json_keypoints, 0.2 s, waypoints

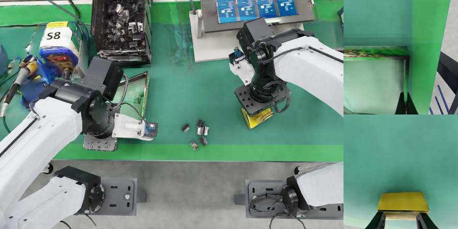R 215 -157 24, -8 -4 -100, 46 -89 0, 42. L 141 185 36, -1 1 -100, -100 7 1, 3. Camera -4 2 712, 28 6 -96, 1 -100 -6
{"right": {"points": [223.8, -152.5, 143.3, 200.4, -129.3, 23.7, 228.8, -184.7, 23.7]}, "left": {"points": [141.6, 184.0, 156.3, 129.5, 185.8, 36.3, 152.4, 184.1, 36.2]}}

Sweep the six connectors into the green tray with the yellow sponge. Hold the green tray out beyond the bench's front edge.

{"right": {"points": [224.1, -148.2, 160.5, 205.4, -125.6, 40.6, 228.4, -178.2, 40.9]}, "left": {"points": [127.7, 169.3, 183.8, 117.0, 170.9, 63.9, 137.0, 169.3, 63.8]}}
